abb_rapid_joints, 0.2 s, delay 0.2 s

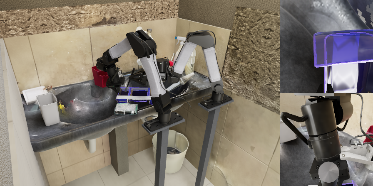R joints 54 110 41 66 -1 -1, 288 214 150, 58 81 -6, 81 -58 0, 8. L joints 19 113 79 -56 16 57, 351 267 39, 8 -25 -97, -62 -77 15, 3. Camera -682 735 663, 75 -45 -49, -51 -86 0
T_ROB_R: MoveAbsJ [54.1,110.0,41.1,66.1,-0.6,-0.6], vmax, fine, tool0;
T_ROB_R: g_MoveTo 8.1;
T_ROB_L: MoveAbsJ [19.0,113.0,78.9,-55.7,15.9,57.1], vmax, fine, tool0;
T_ROB_L: g_MoveTo 2.6;

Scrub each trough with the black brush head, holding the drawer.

T_ROB_R: MoveAbsJ [54.1,110.3,41.1,66.4,-0.6,-0.6], vmax, fine, tool0;
T_ROB_R: g_MoveTo 0.0;
T_ROB_L: MoveAbsJ [19.0,113.2,79.2,-56.0,15.9,57.1], vmax, fine, tool0;
T_ROB_L: g_MoveTo 0.0;
